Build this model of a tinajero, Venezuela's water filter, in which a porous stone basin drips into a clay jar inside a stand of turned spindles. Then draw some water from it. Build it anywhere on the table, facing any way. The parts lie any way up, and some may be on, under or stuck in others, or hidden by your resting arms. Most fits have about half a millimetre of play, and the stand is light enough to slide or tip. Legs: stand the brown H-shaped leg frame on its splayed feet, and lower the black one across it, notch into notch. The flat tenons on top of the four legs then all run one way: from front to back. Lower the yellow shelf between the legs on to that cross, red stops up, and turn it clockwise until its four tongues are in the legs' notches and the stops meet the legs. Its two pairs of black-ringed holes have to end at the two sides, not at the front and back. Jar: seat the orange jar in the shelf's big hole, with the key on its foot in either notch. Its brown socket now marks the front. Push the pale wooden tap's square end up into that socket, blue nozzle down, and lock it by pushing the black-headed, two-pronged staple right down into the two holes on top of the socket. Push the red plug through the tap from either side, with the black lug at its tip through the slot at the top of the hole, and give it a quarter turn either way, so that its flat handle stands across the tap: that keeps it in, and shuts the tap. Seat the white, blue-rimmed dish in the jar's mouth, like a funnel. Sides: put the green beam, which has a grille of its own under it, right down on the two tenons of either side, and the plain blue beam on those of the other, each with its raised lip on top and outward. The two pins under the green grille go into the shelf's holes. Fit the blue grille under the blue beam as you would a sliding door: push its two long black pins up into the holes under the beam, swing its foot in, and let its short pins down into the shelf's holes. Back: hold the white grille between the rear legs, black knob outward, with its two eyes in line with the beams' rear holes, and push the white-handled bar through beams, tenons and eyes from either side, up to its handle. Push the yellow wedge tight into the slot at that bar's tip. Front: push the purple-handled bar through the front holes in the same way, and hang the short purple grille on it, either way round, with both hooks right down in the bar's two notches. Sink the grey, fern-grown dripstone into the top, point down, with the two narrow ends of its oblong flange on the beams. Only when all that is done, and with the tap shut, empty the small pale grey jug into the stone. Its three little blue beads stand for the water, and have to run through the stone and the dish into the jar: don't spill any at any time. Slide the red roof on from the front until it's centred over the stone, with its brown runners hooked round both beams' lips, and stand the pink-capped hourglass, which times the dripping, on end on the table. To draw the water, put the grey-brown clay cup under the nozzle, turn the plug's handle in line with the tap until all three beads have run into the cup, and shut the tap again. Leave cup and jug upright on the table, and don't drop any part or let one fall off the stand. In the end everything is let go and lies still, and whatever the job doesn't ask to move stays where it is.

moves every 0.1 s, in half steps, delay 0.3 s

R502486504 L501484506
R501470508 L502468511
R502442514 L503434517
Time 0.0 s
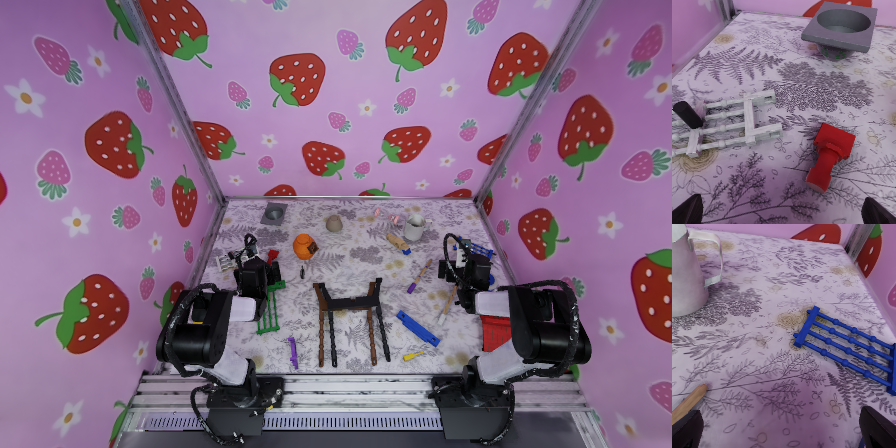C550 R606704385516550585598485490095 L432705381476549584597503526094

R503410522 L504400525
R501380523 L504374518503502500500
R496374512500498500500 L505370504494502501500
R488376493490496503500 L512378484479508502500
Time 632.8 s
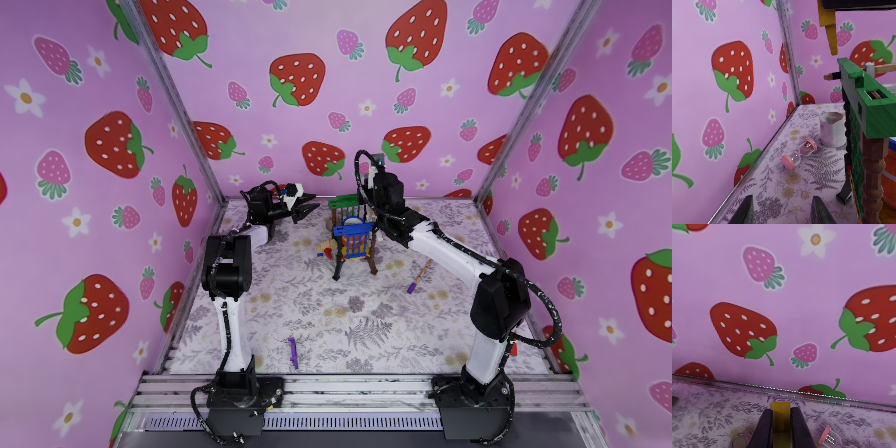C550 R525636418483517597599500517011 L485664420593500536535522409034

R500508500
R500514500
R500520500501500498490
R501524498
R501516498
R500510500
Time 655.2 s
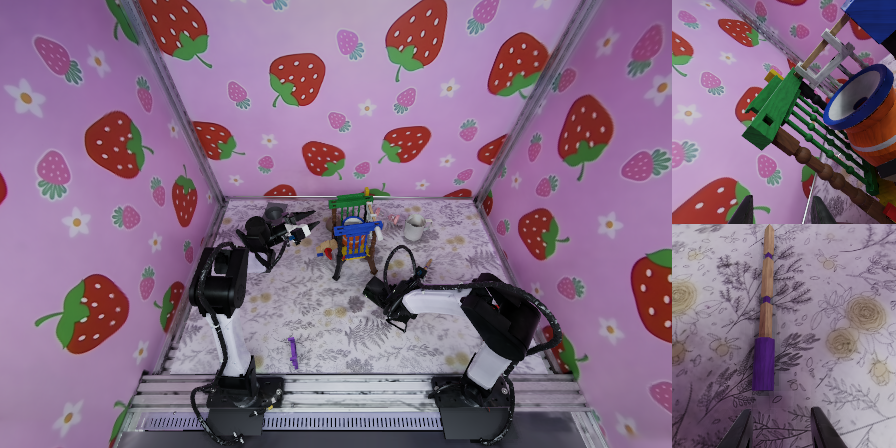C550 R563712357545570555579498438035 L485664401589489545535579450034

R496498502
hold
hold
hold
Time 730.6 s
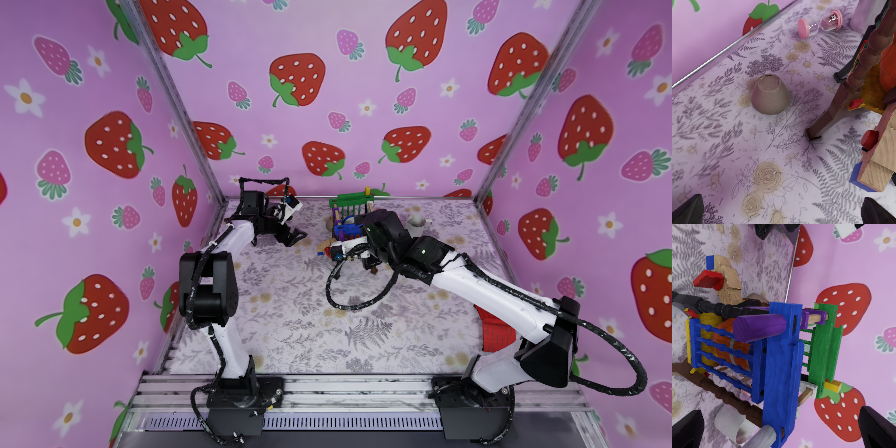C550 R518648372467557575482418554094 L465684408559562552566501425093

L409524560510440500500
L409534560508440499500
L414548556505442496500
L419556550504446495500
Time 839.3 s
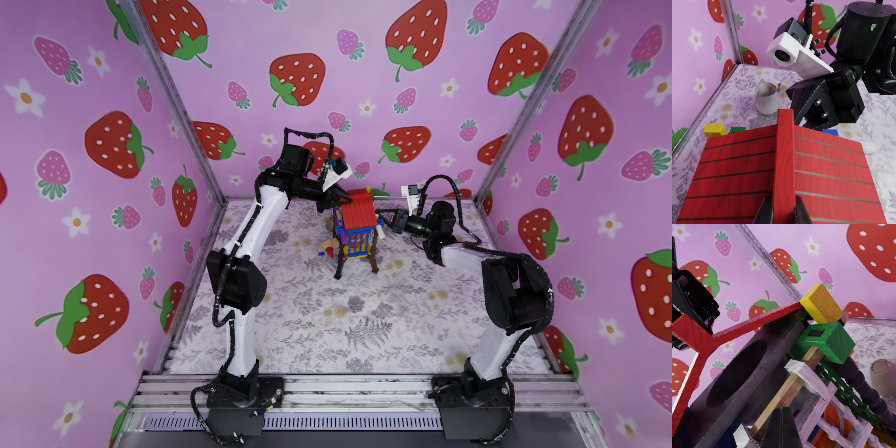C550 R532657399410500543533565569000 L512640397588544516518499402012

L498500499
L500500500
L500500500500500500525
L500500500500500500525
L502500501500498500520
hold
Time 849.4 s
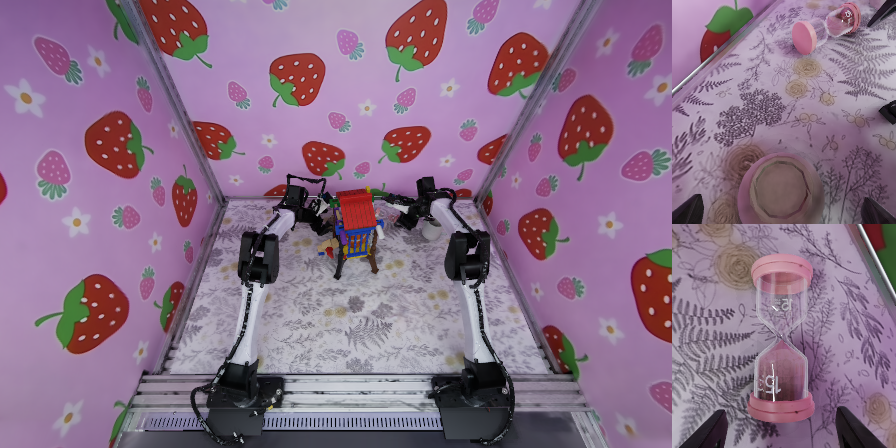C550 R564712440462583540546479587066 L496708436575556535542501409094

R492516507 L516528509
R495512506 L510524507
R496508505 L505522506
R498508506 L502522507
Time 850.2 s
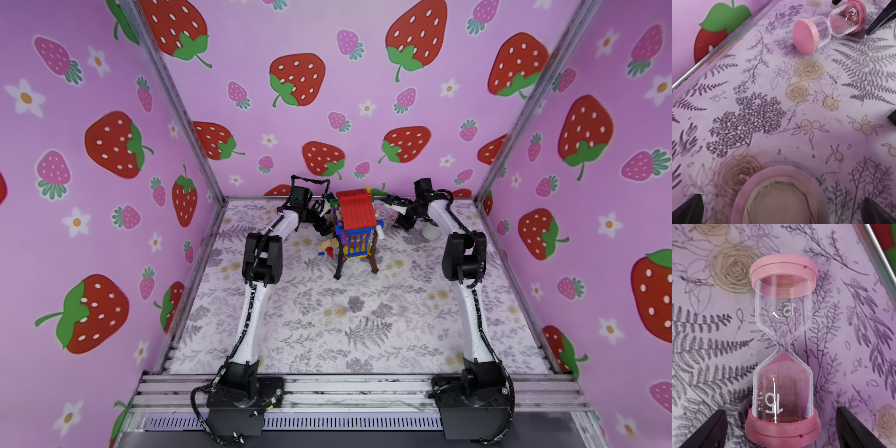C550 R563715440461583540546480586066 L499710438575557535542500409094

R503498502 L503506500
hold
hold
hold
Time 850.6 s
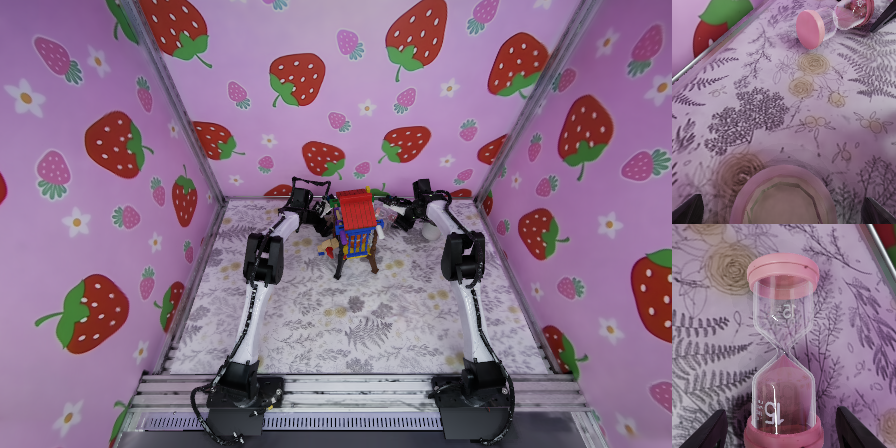C550 R563716441462583540547480586066 L499713438574557535543500410094

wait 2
R500500500500500500495 L500500497498500499495
R500500500500500500495 L498500499498500499495
R500500500500500500490 L498500499497500500490
R500500500500500500490 L500500497500500500490
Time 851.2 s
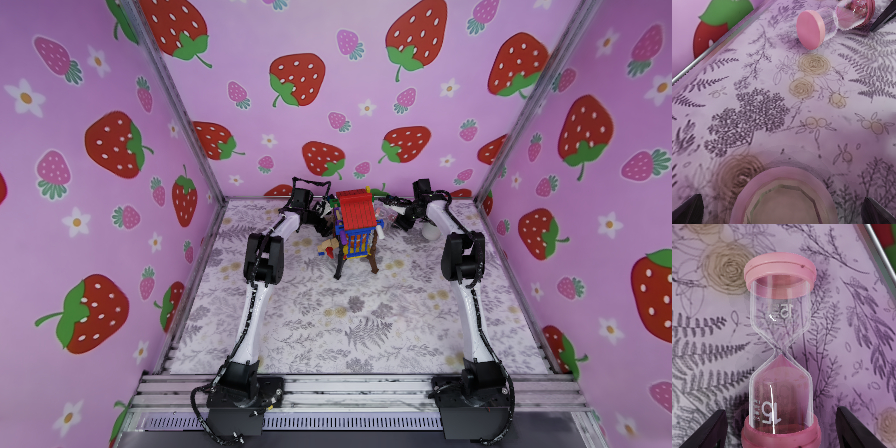C550 R563716441462583541547479586064 L500713438574557536543501410092

R500500500500500500490 L500500497500500500490
R500500500500500500490 L500500497500500500490
R500500500500500500490 L500496500500500500490
R500500500500500500490 L500494500500500500490
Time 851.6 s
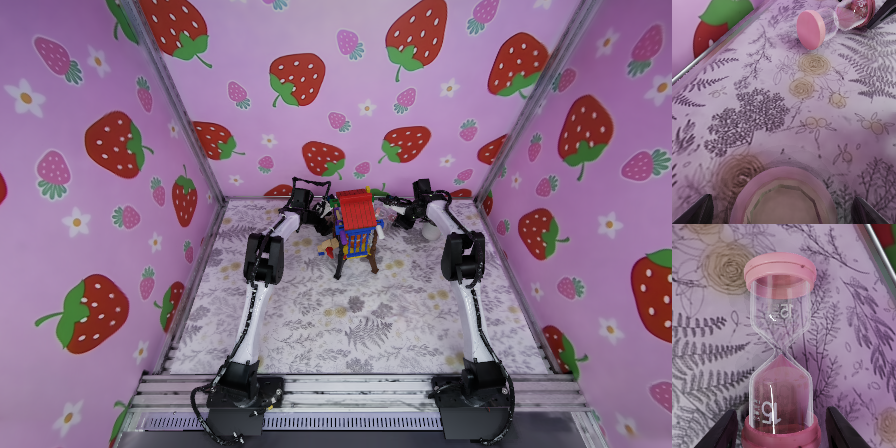C550 R563716441462583541547479586050 L499713438574557535543500410079

R500500500500500500490 L500494500500500500490
R500500500500500500495 L499494502500500500490
R500500500500500500495 L500494500500500500490
R500500500500500500495 L502494501500500500490
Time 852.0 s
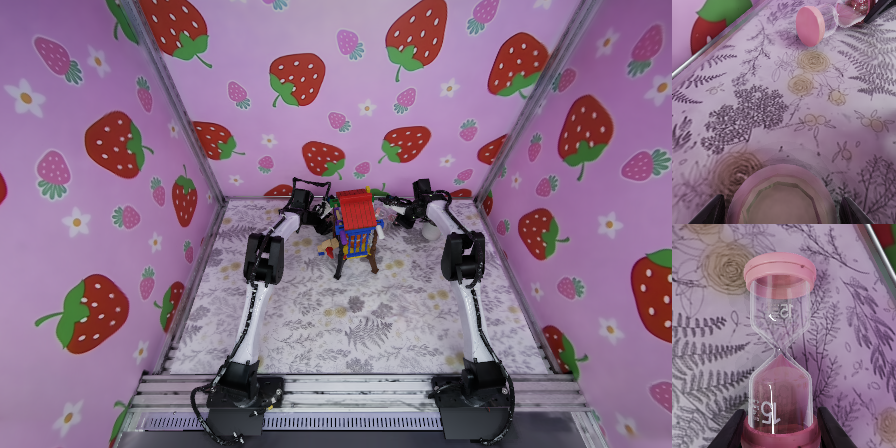C550 R563716441462583541547479586043 L499713438574557535543500410064

R500500500500500500505 L500494500500500500490
L499494502500500500495
L499494502500500500495
L502494501500500500495
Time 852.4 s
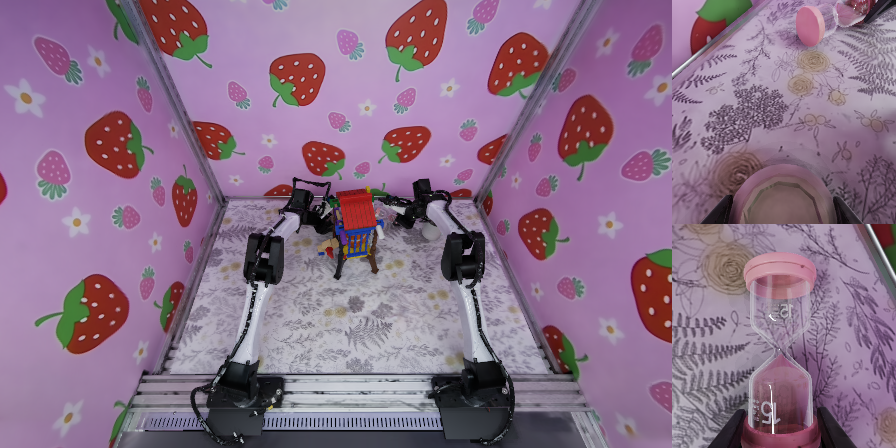C550 R563716441462583541547479586043 L499713438574557535543500410057

L500496503503500500505
L500496503
L502496504
L502496504
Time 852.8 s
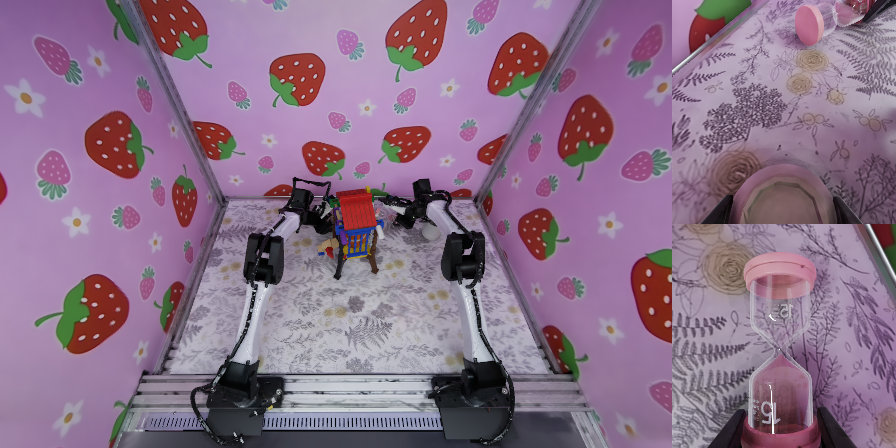C550 R563716441462583541547479586043 L499713437574558535543499410057

L500496503
L500496503
hold
hold
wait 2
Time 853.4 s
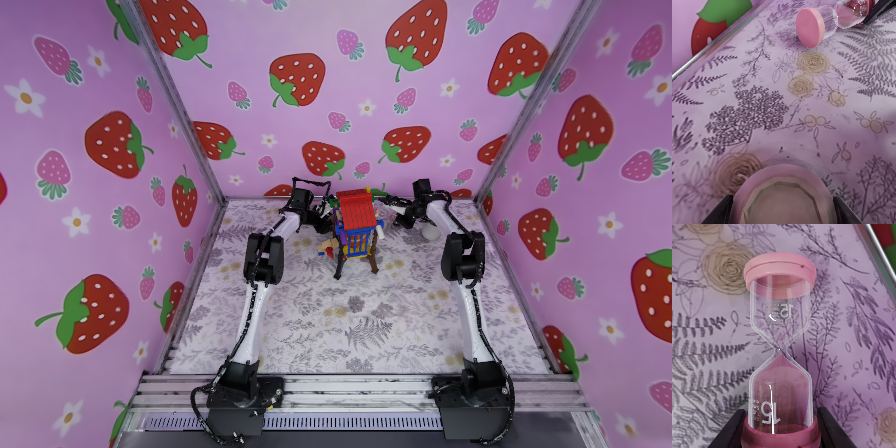C550 R563716441462583541547479586043 L500713438574557535543500410057

hold
hold
hold
hold
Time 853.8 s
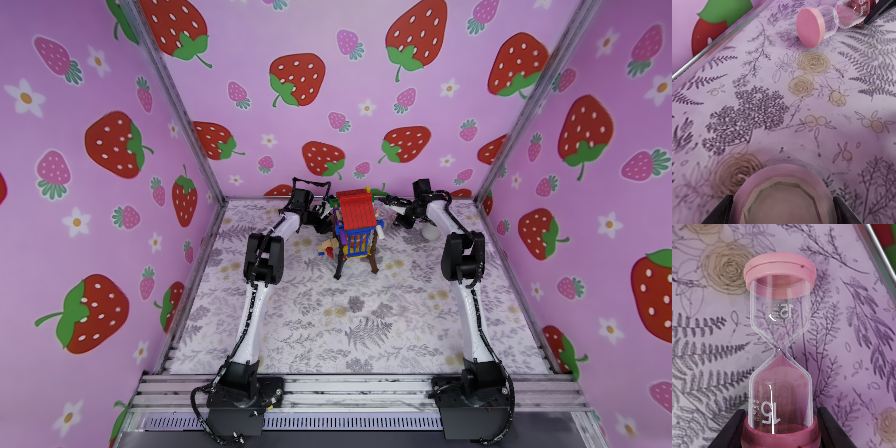C550 R563716441462583541547479586043 L499713438574557535543500410057

R501486496 L500482500
R500474493 L499470502
R500464490 L499458502
R499452487 L499446502
R501452486 L500446503
R499454487 L500450503
R501454488 L500458503
R500454490 L499462504
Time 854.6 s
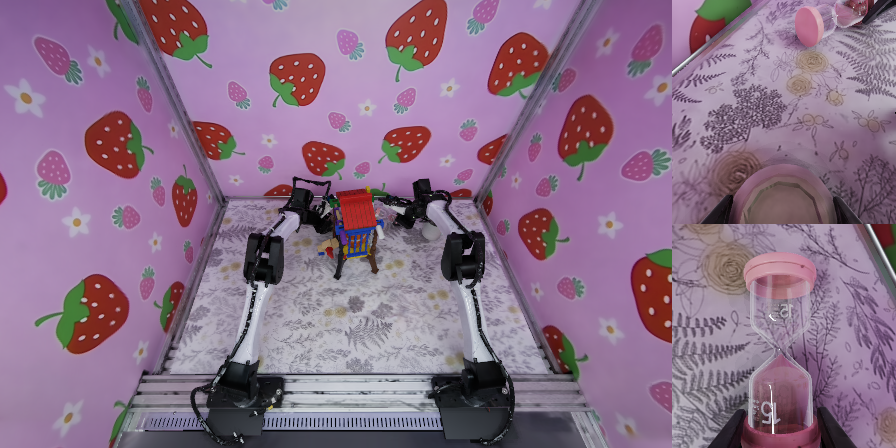C550 R563716441462583540547480586043 L499712437574558534543499410057

R499454492 L499464504
R499454492 L499464504
R498456496 L501466506
R499464502 L501470506
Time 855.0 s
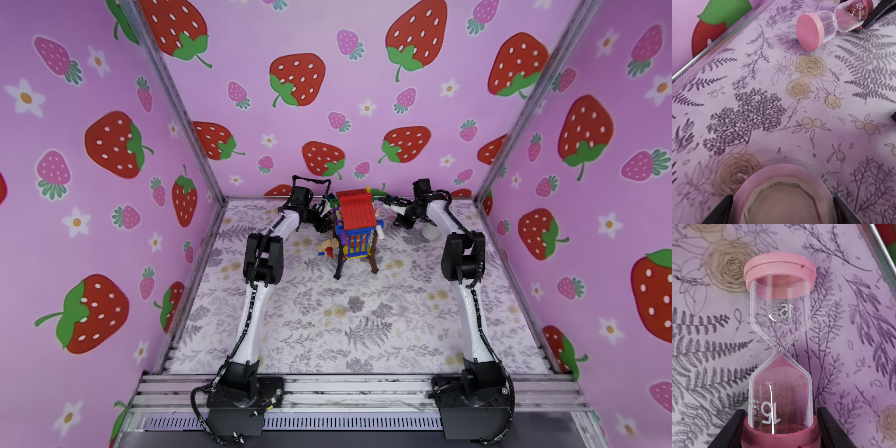C550 R563715440463584539547481586043 L499711437574558534543498410057

R498478503 L500484503
L500498500
R497510500 L500510500
R497512500 L498512499
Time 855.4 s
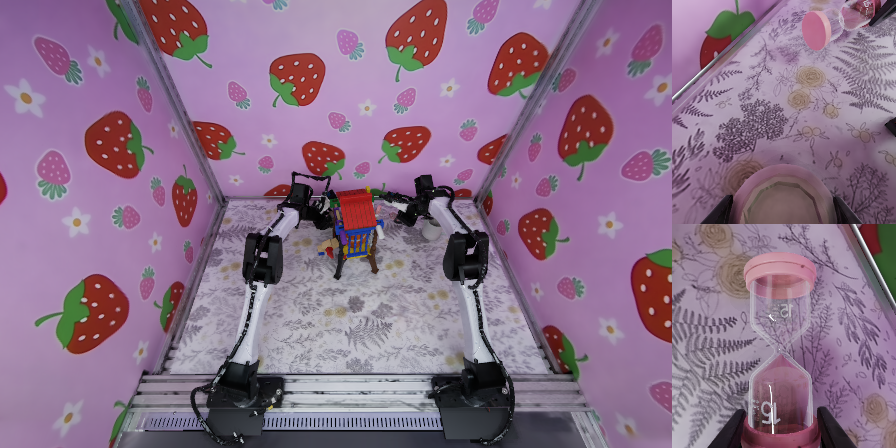C550 R563709439463583541547479586043 L499706438574557536543501410057

R497510500 L500510500
R497510500 L500510500
R497510500 L500510500
R497510500 L500510500
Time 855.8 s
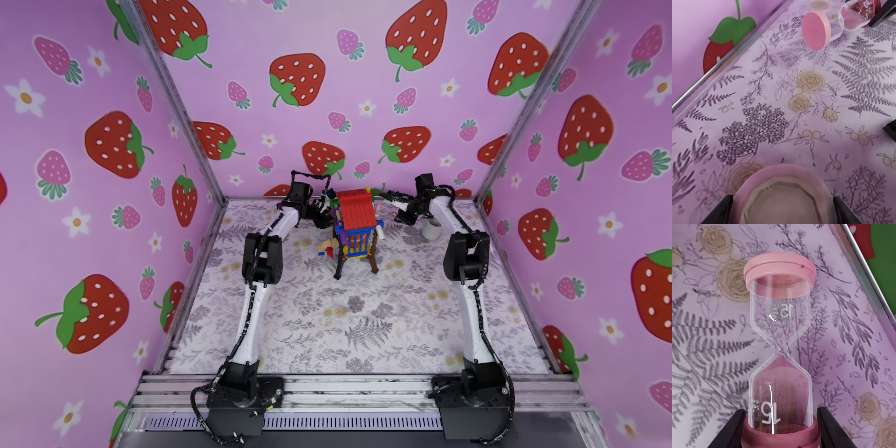C550 R563708440463583541547479586043 L500705438574557536543501410057

R499510502 L500510500
R500510500 L500512500
R500510500 L498512499
R500510500 L498512499
R500508500 L500512497
R500508500 L500512497
R502490491 L490492497
R500470483 L479474495
R507446480497506508500 L473454490496496499500
R512410487497512515500 L471432486497494498500
R511380488494522525500 L459414488494486495500
R504364488492528534500 L455402484488478493500
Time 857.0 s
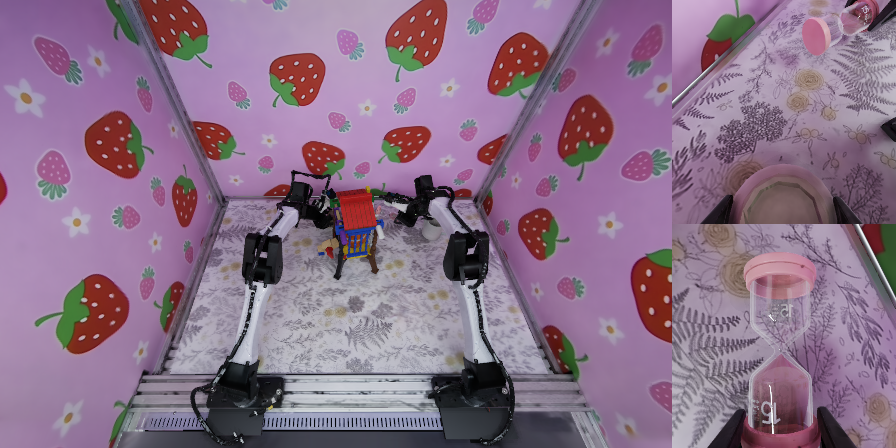C550 R563711438463585538547482586043 L499706437574558534543499410057

R507366483489532539500 L449406482479470492500
R507376478485534541500 L444420478472464491500
R503386475482534541500 L442438475466460490500
R499392474479534542500 L440448471461458489500
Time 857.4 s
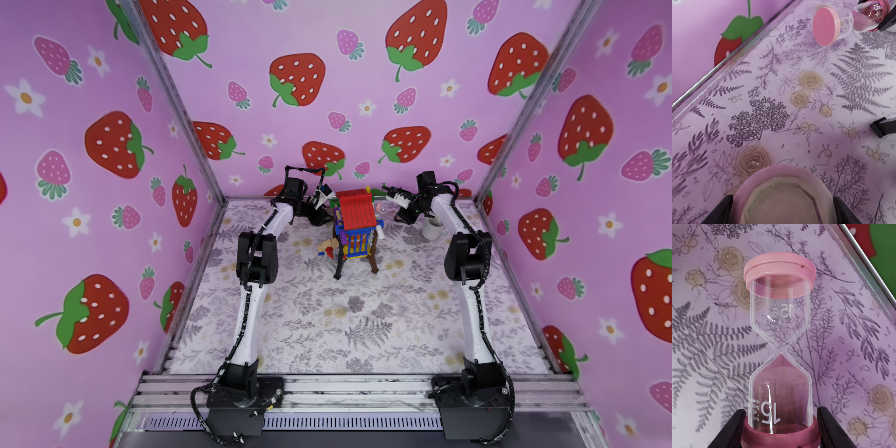C550 R562702436457582538557493582043 L493696436572559537550493414057

R496394472478534541500 L442454467461458489500
R497394473478534541500 L445452467464458488500
R499394472478534541500 L446452465464458488500
R500394473478534541500 L446452465465458487500
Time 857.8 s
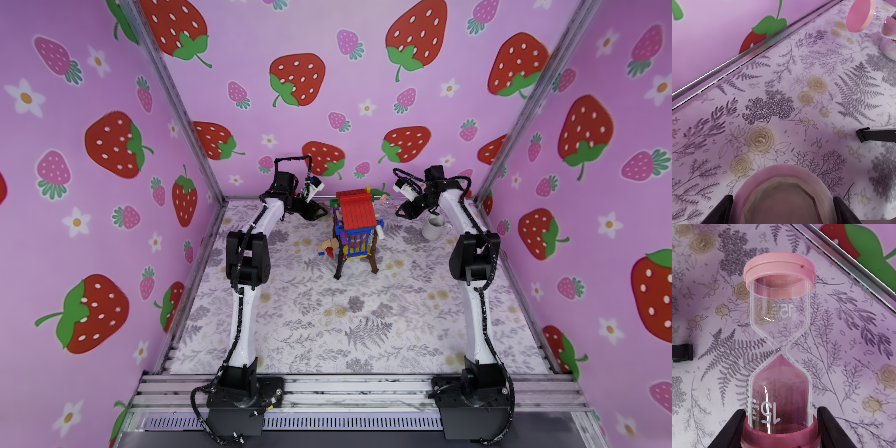C550 R562694433449578535570514571043 L485690433568562540564476427057

R499400472475534541500 L447456464465458487500
R498410469472534539500 L448462459465456487500
R498422466467532538500 L449464458465456487500
R499430464466532537500 L450466456465456487500
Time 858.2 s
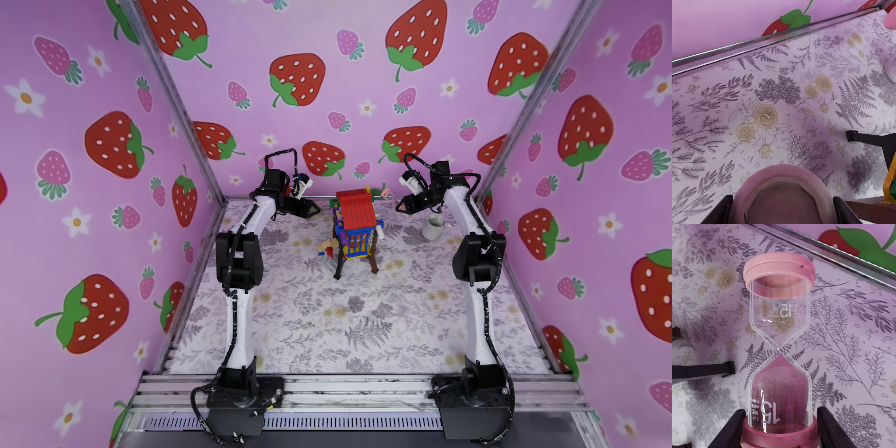C550 R560684431441573535576534556043 L478685428564565541575461446057

R502430464466532537500 L452466457465458487500
R502428464466532537500 L452470454465458487500
R502424467467530535500 L453474453465456487500
R501426468467530535500 L454476448465456487500
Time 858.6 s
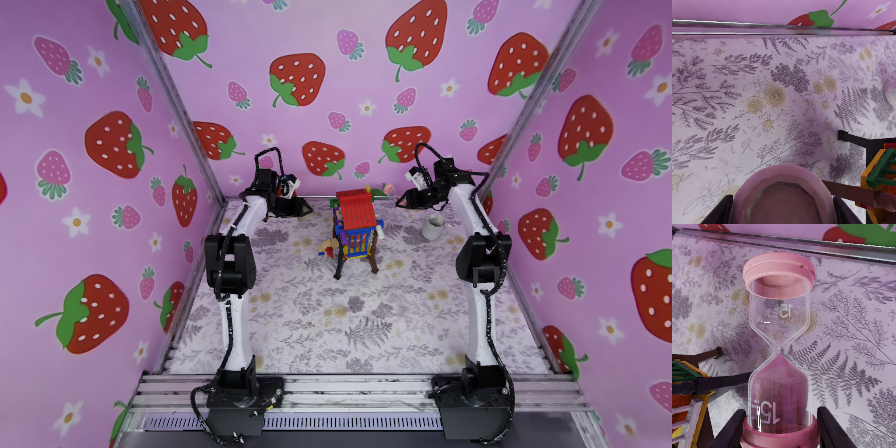C550 R559680427435569532576555535043 L471682423559569542580449470057

R500430466465528534500 L456476448466456485500
R500436466463528533500 L458478446466456485500
R500436466463528533500 L458480446466456485500
R502438467462528532500 L460482446465456487500
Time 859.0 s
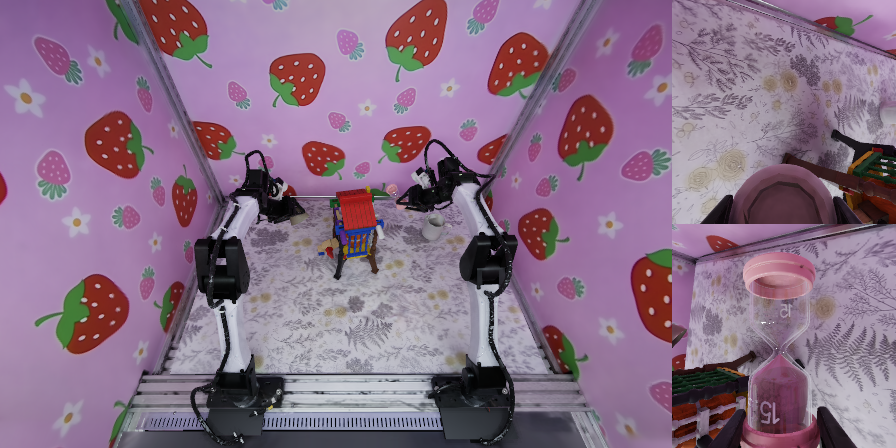C550 R558675424429564530570571512043 L465680417556572542580440496057

R502440467462528532500 L462486444465456487500
R503440470463528530500 L464488441465456487500
R502444467461528529500 L465490440465456487500
R501444471463526527500 L465490440466456485500
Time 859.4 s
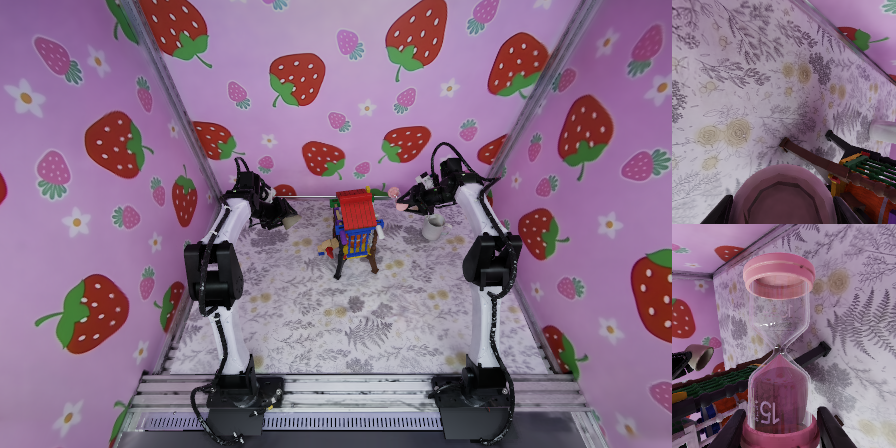C550 R557672421425560528559580488043 L459679411553575541574436522057

R503448472463526527500 L465494440466456485500
R505450474463526527500 L466496438463456486500
R506456472459526525500 L469498437463456486500
R505456474461526523500 L473498435463456486500
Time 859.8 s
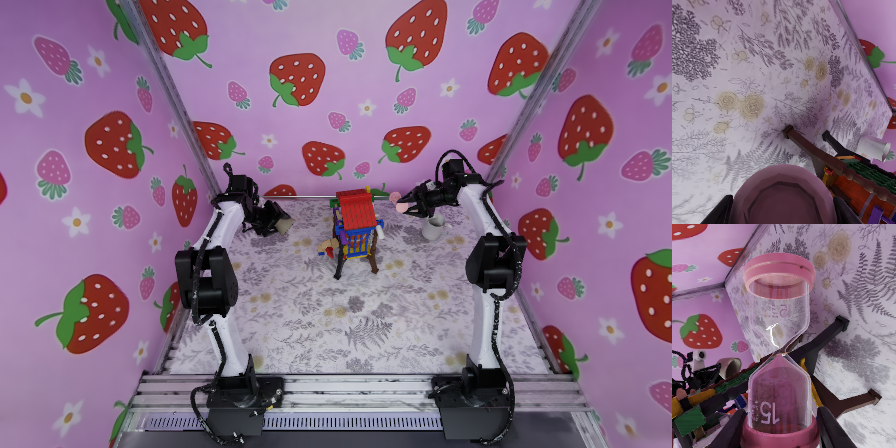C550 R556670417421557525546581463043 L455678403550577539562436546057

R503458475461526523500 L474500431463456486500
R503462472461526523500 L474500431465454487500
R505464476459526522500 L477502431465454487500
R507466478460526520500 L478504432462454487500
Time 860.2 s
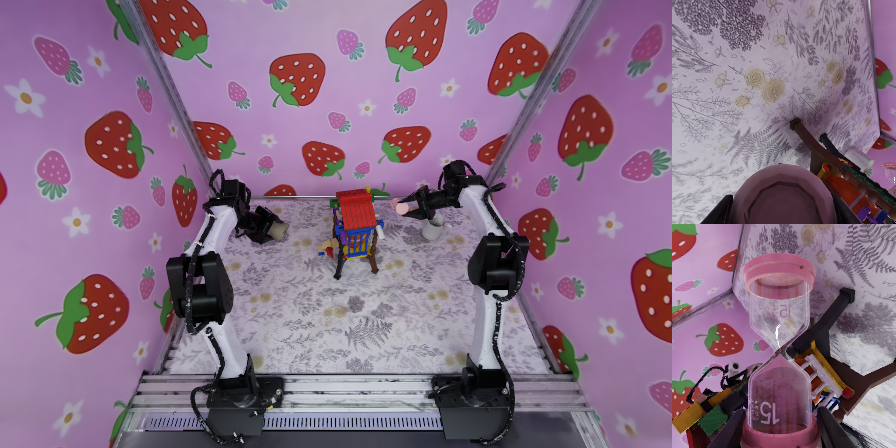C550 R556670414419554522532573439043 L451678396549579536545442567057

R505470479460526520500 L480506433462456487500
R507476478459526519500 L481510431461456486500
R505480479457526518500 L482514427461456486500
R506482482458526516500 L483512425461454486500
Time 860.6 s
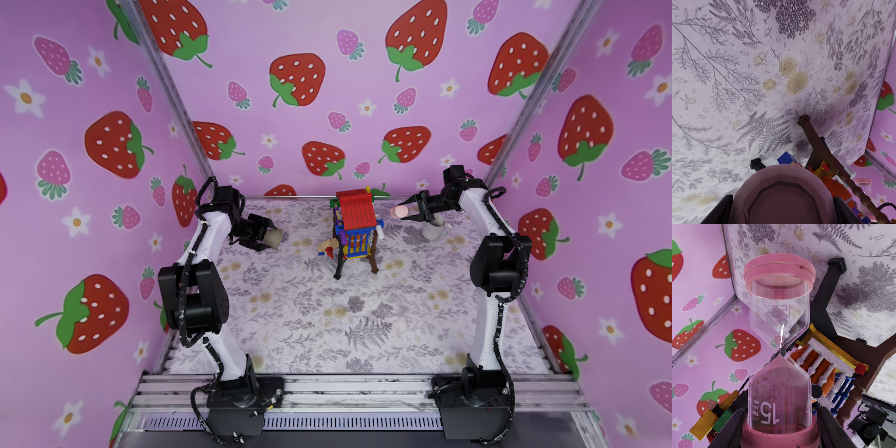C550 R555671411417552520517558421043 L448679389547581534526450583057

R507490483458526516500 L486512425461454486500
R507494483458526514500 L489512427461456486500
R509502487456526512500 L492514427461456486500
R511508488457526511500 L493518425459456485500
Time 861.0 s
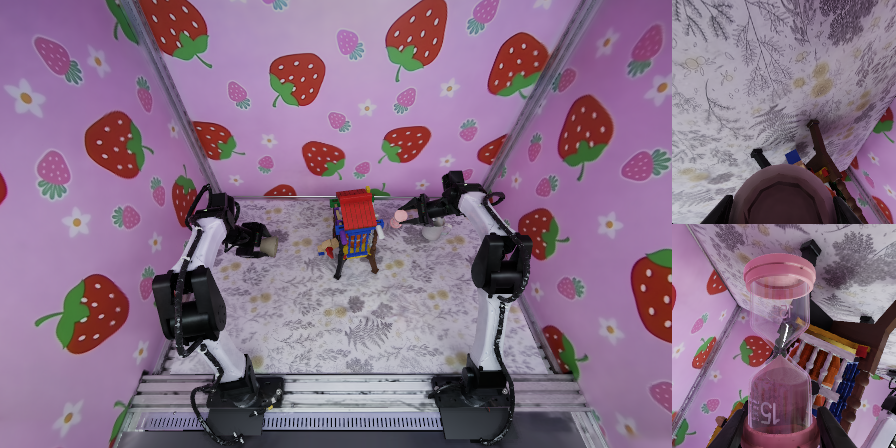C550 R554675408416551517504538407043 L446680381547583530505464593057

R514524495458524509500 L496520425459456485500
R516538499458524509500 L496520428461456486500
R515526503471518506500 L500514443468468489500
R517536510476514505500 L501512448472472491500
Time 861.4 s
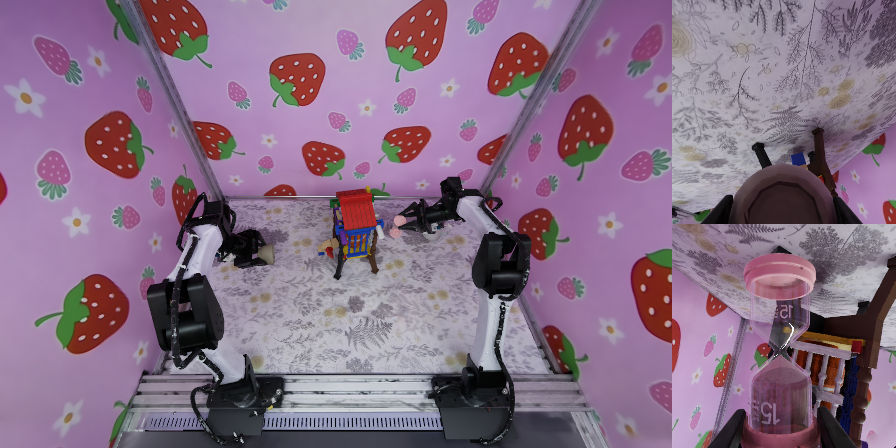C550 R555680407416551516491516402043 L445682373547584527484478596057

R517544515480510503500 L502512454476476492500
R518548516483508503500 L503516452476478492500
R516534512488506503500 L501512458479484495500
R514522508493504502500 L504512464482486494500
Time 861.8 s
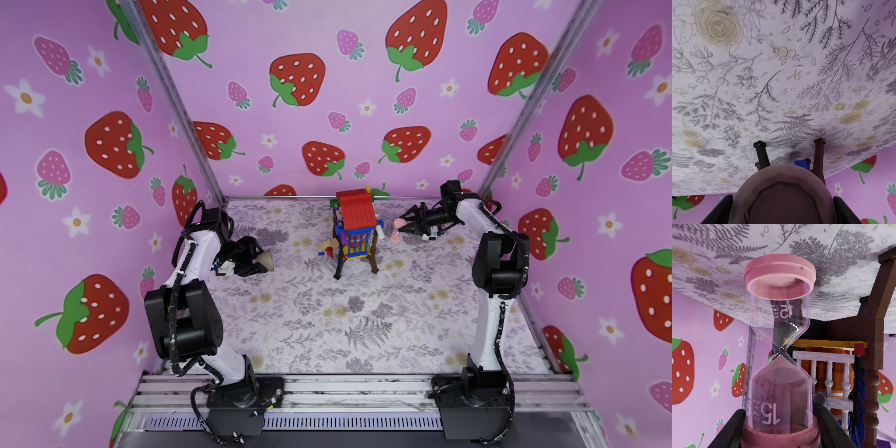C550 R556684408416551516484506401043 L445684369547585524470490595057

R511514506 L506514465484488495500
R509516504 L509516464484490495500
R509518502 L508512469487492498500
R510524497493502502500 L506506475490494497500
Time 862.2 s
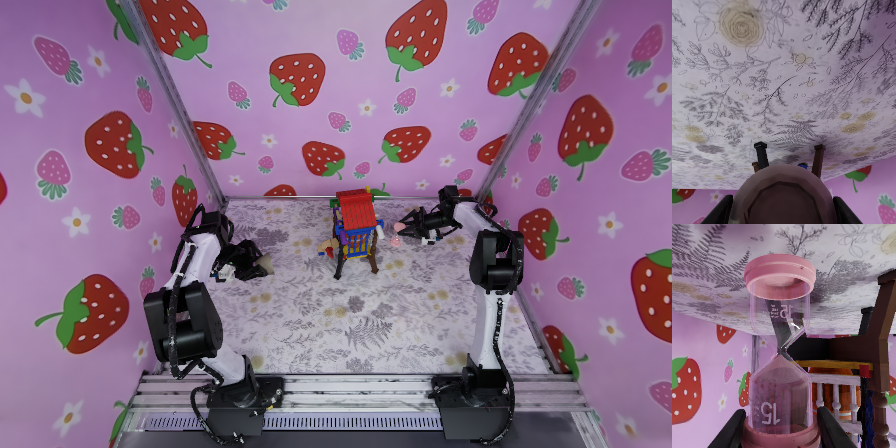C550 R557689410416552516483502402043 L445686366548585522464496593057

R509528494492502501500 L505504476491496498500
R509530494492502501500 L502502477493496500500
R508528496492502501500 L505502476493496500500
R510524497493502502500 L505502476493496500500
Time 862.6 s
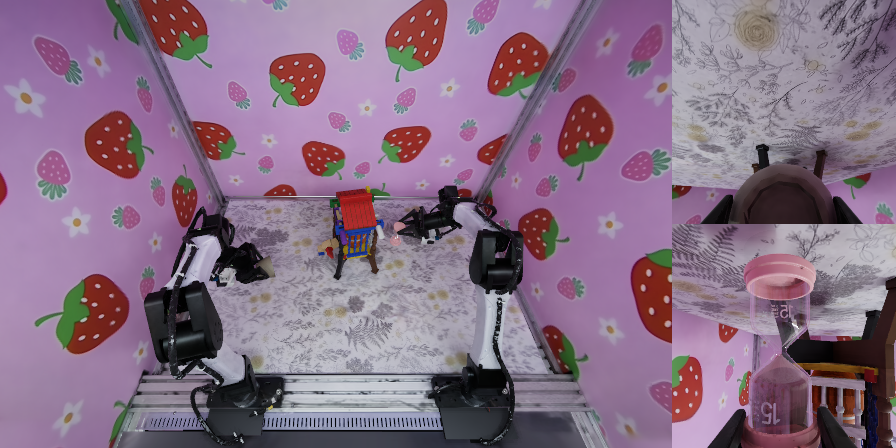C550 R557691410416551517483504402043 L445687365548585521461499592057

R508518496493502502500 L503502480493498500500
R509514494493502502500 L501504486493498500500
R509510494492502501500 L501504488
R509510494492502501500 L502504491
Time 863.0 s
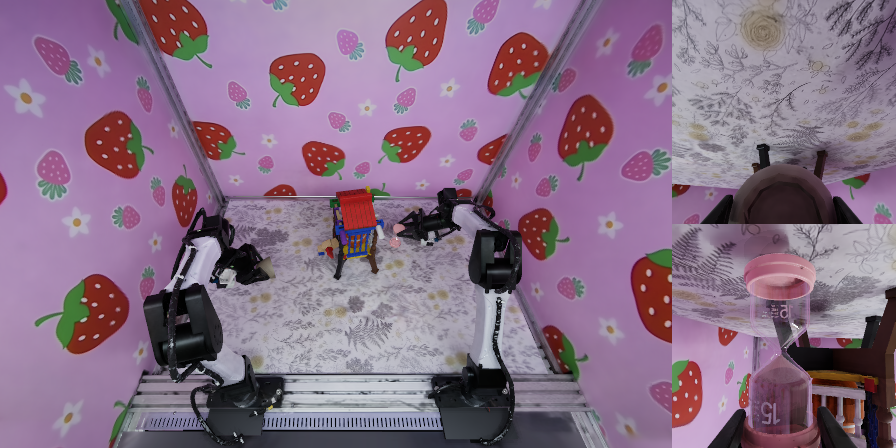C550 R557693410416551517483504402043 L445687364548585522460499592057

R509510494492502501500 L499502494
R508508493492502501500
R505504494493502502500
R501500496
